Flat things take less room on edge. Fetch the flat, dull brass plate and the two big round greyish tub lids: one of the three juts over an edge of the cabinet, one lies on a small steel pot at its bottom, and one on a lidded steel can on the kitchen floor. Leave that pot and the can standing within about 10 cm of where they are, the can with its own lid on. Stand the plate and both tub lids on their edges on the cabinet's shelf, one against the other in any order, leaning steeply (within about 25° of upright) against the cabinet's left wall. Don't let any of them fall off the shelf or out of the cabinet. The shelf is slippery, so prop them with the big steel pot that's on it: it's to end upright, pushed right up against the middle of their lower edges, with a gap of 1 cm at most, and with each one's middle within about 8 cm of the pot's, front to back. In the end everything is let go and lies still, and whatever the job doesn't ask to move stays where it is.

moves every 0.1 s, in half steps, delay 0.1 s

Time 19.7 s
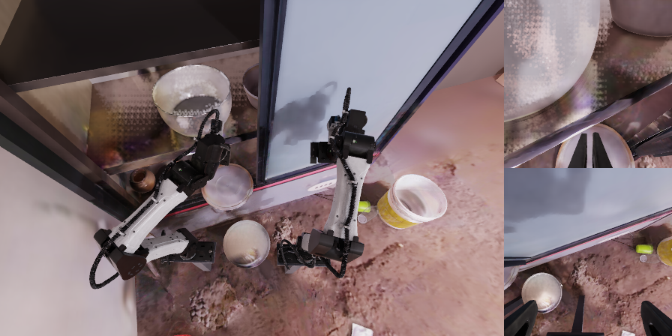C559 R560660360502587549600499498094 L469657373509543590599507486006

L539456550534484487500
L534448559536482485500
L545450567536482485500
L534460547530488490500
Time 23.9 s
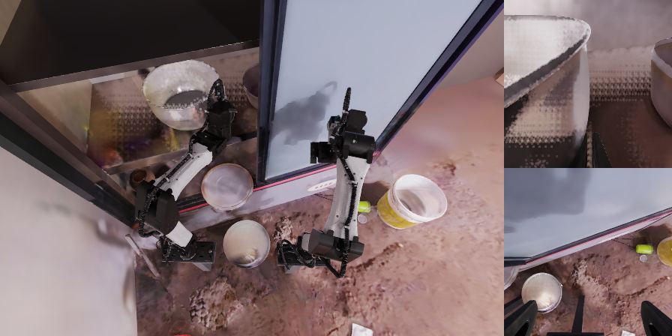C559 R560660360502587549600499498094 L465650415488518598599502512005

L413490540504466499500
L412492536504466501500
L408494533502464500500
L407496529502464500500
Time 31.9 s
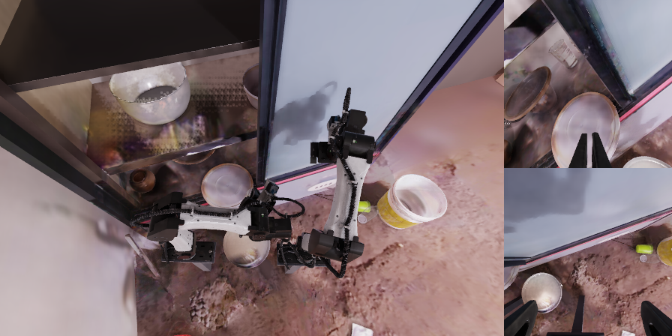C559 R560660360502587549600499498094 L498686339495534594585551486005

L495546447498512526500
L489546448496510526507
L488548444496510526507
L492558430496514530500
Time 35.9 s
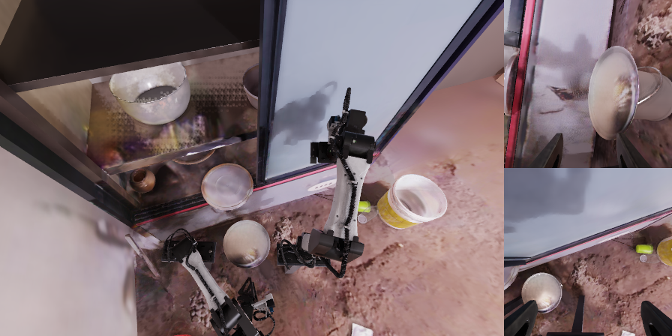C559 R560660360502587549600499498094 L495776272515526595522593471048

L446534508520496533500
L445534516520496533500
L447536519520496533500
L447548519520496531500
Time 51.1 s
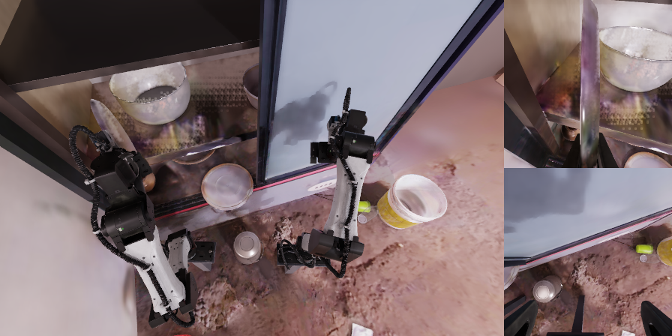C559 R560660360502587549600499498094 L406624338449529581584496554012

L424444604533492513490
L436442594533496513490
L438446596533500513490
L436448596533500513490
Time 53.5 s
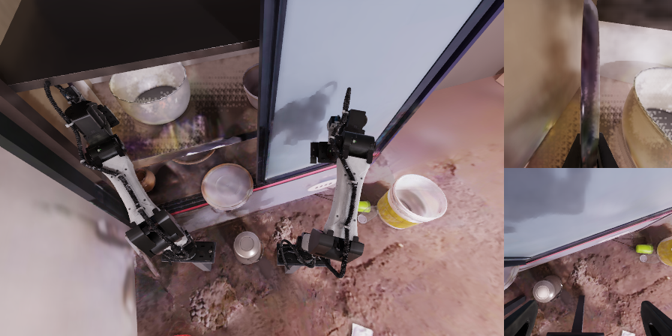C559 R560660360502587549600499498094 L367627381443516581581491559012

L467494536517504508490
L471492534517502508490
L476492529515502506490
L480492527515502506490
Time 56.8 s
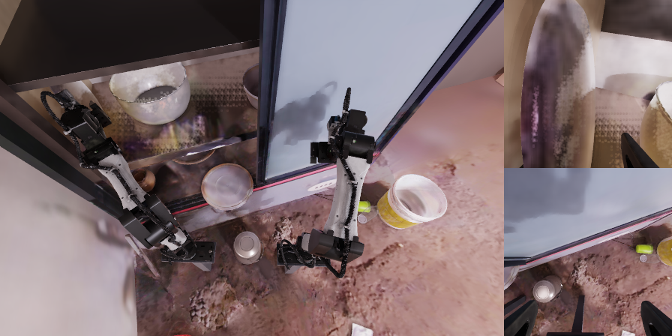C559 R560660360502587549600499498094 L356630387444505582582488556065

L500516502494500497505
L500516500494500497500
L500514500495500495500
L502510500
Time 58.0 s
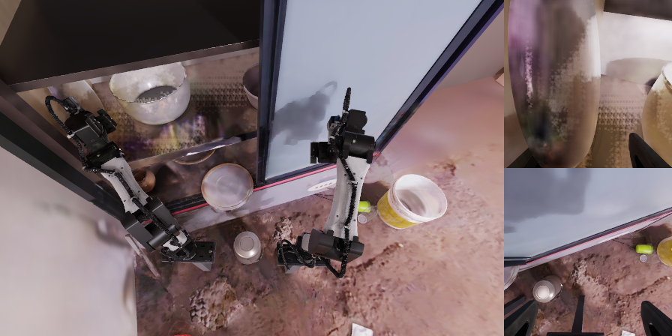C559 R560660360502587549600499498094 L359636383444512582581488558069

L565458443507472505500
L561462440506474503500
L545464438504476503500
L537456437504478501500
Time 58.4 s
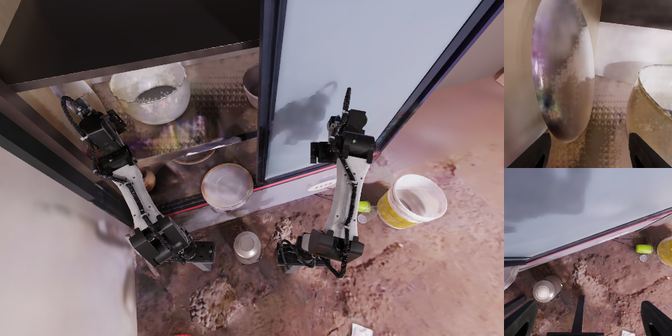C559 R560660360502587549600499498094 L370631378438509578578490562069

L535454438502482498500
L532450444502486498500
L530434446508488501500
L521438454510490503500
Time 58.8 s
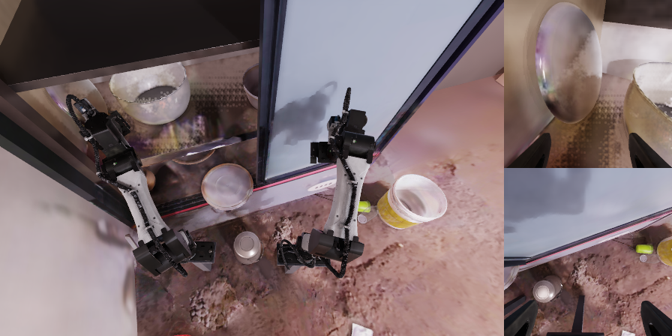C559 R560660360502587549600499498094 L375628372435512575575492566069

L513450464512492504500
L508462471510492501500
L506464475510492501500
L506462475512492504500
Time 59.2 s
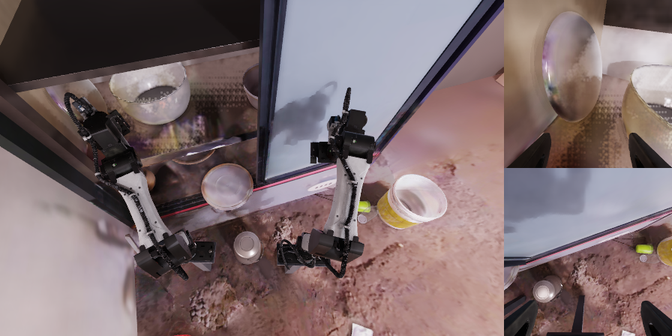C559 R560660360502587549600499498094 L376627371435513575574492566069

L506458475512492504500
L507458477512494504500
L507466483510496503500
L503484490506498501500
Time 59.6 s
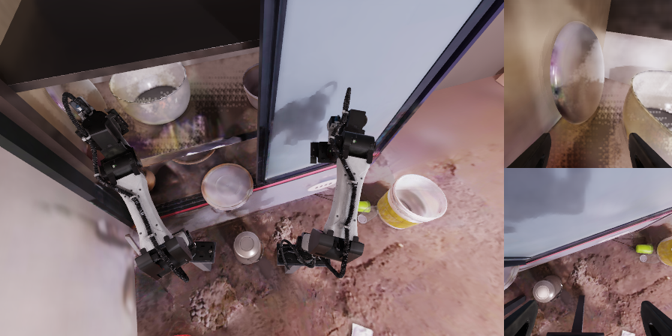C559 R560660360502587549600499498094 L377623368432509573573491568069

hold
L497506506
L499506506
L499506506
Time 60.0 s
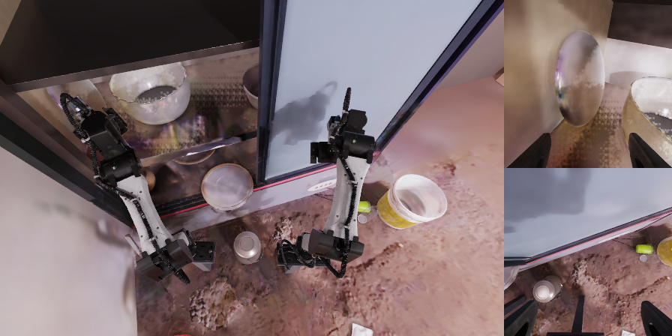C559 R560660360502587549600499498094 L377621367432507573572489569069

L499506506
L497506506
L497506506
L497506504
L497506504
L497506504
L520514503494502501500
L542522502488504502500
L565534497481506505500
L575544484473504506500
L562544475473500508500
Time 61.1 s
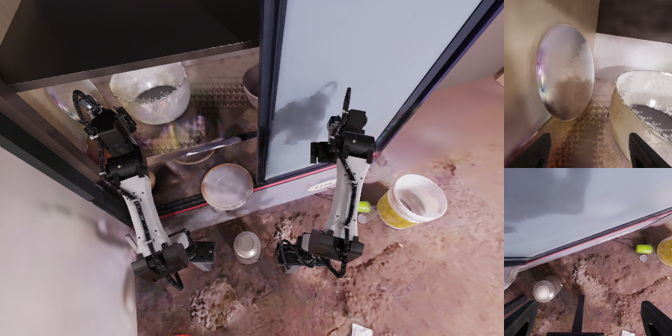C559 R560660360502587549600499498094 L385623370436510576576492565069

L559546470472500510500
L557558468468500512500
L559560470466500511500
L559562468466502513500
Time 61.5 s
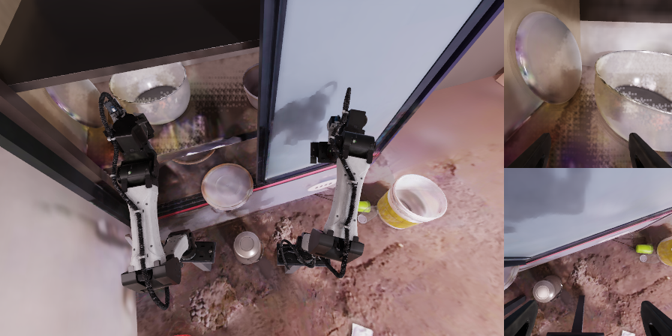C559 R560660360502587549600499498094 L398627369440515579580501560069

L556564464465502515500
L546562464467500516500
L546562462467500518500
L546564462467500520500
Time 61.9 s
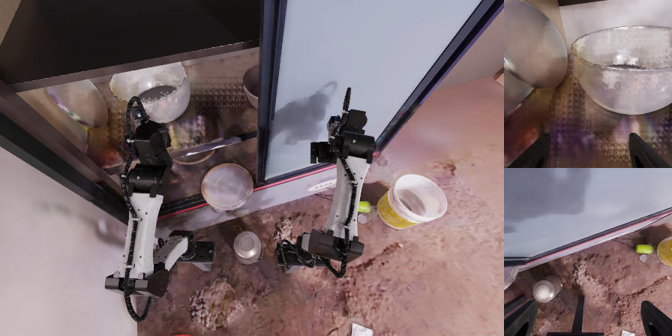C559 R560660360502587549600499498094 L410634367445521581584512553069

L539562465469500520500
L536564463471500522500
L536566461473500522500
L534562462475502521500
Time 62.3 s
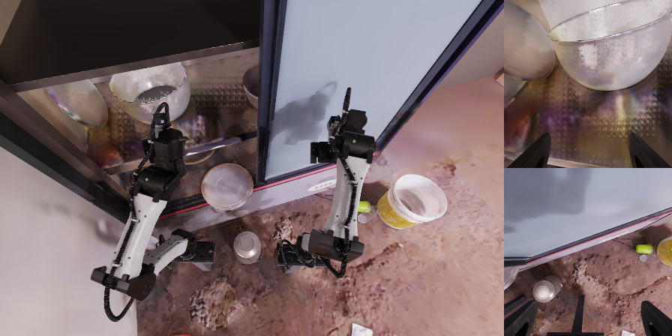C559 R560660360502587549600499498094 L421641365449527582586526544069

L531566464477502523500
L529570464476502525500
L535574467476504527500
L533574468478504529500
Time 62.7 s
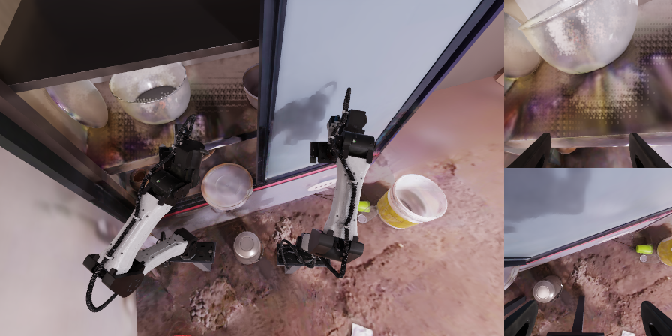C559 R560660360502587549600499498094 L432650361454531583587537533069

L532578472479502533500
L532582474481502536500
L513560480486498530500
L509558479488500531500
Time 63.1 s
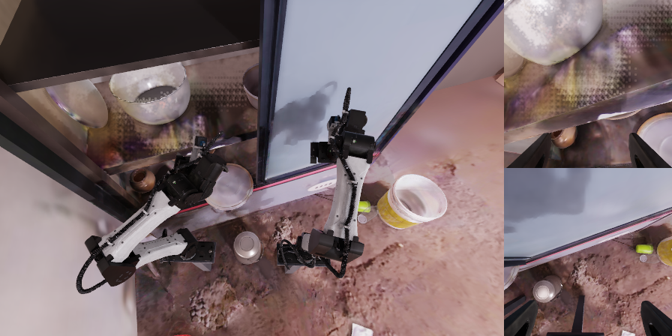C559 R560660360502587549600499498094 L442660359458533584584549522069

L513558478490502531500
L528568474487508535500
L530576474486508538494
L526576471488508541494
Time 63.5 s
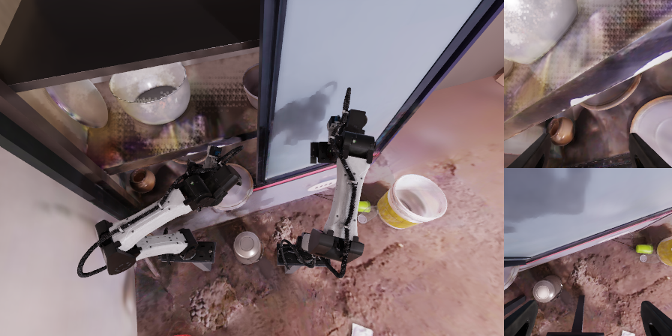C559 R560660360502587549600499498094 L449669357460534585580559514069

L520572471490508539500
L519568468492510539500
L517566468492512541500
L517562468494512542500
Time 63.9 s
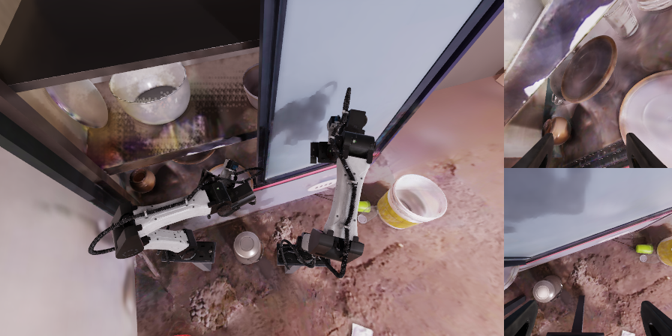C559 R560660360502587549600499498094 L459684353463535586570571501064

L515562466496514544493
L513560464496514544493
L509558463498514544500
L507554463498514544500
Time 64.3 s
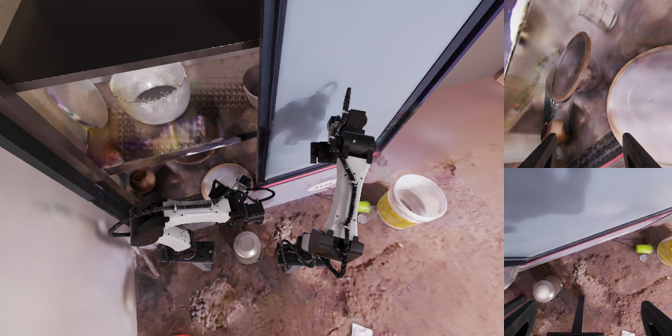C559 R560660360502587549600499498094 L466694348466534588560580493058

L506556460498514544500
L504554458498516544500
L500556456497514546493
L494558455497514546493
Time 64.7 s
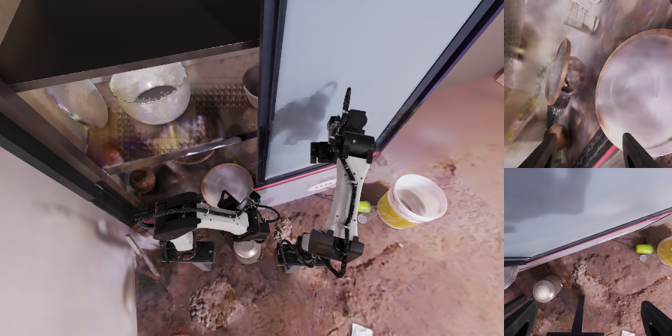C559 R560660360502587549600499498094 L472705342470530591547587486057

L490554456497510546500
L484556457499510546500
L481554461502508545500
L479546467502506545500
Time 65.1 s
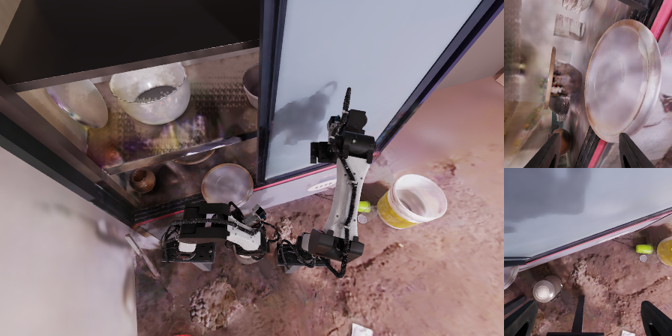C559 R560660360502587549600499498094 L477718334475526593529594482052

L475538476503504539500
L476528484501502533500
L477524489502502529500
L479518491502502527500
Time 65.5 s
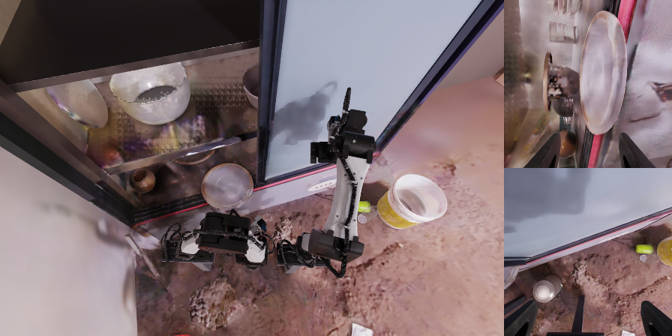C559 R560660360502587549600499498094 L477725330477522595518597482052

L479510493503500525500
L478506499503498523500
L477504503503498523500
L477504505503498523500
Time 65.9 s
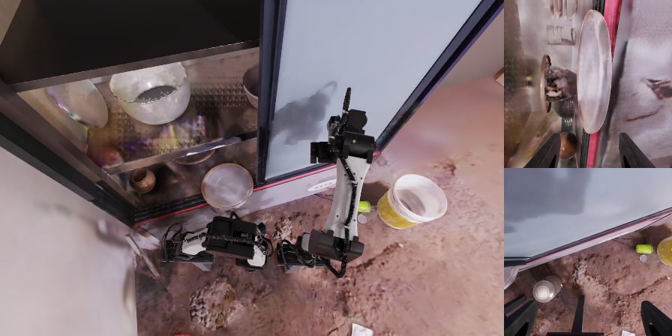C559 R560660360502587549600499498094 L476729329478521595514597482052

L479504507503500523500
L479504509503500523500
L479498509503500525500
L479492509503502525500
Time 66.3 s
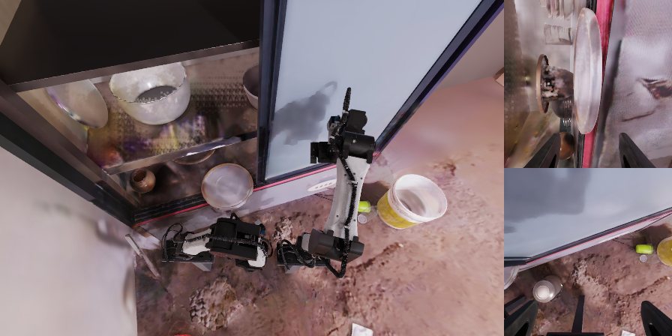C559 R560660360502587549600499498094 L476732329478521595514597482052

L479486507503502525500
L479484507503502525500
L477482509504502527500
L477482509504502527500
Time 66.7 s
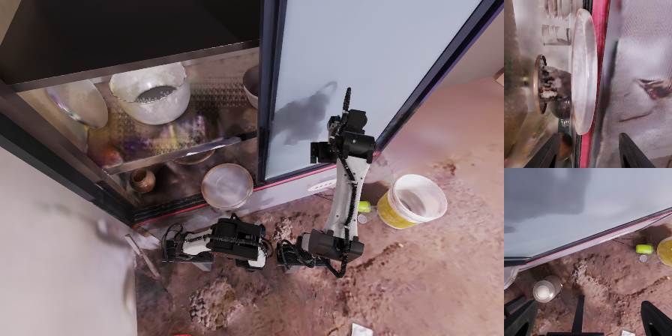C559 R560660360502587549600499498094 L477733329478521595514597481052

L479482507505502525500
L485482506503502521500
L489482505503502519500
L493486503502500512500
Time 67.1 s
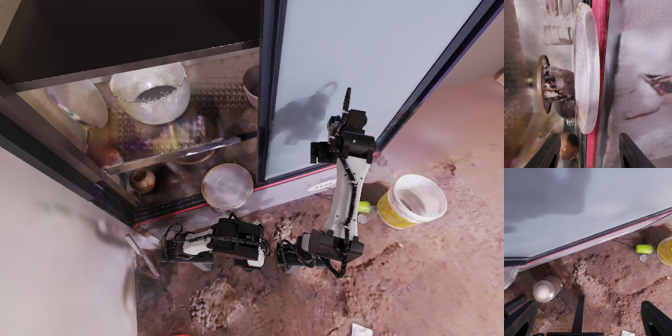C559 R560660360502587549600499498094 L474732330477519596507598482052

L496490501501500508500
L496494499
hold
hold
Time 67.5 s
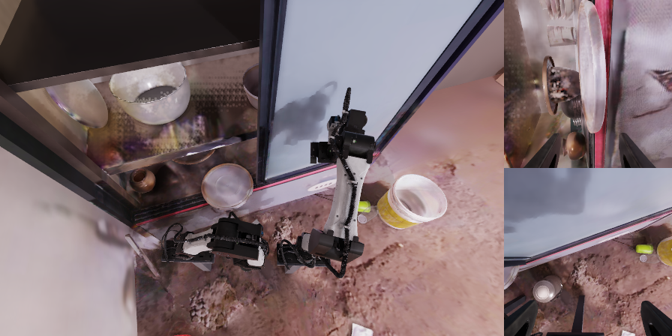C559 R560660360502587549600499498094 L474731330477517596503598483052

hold
hold
L502508516
L503514535
L504518545
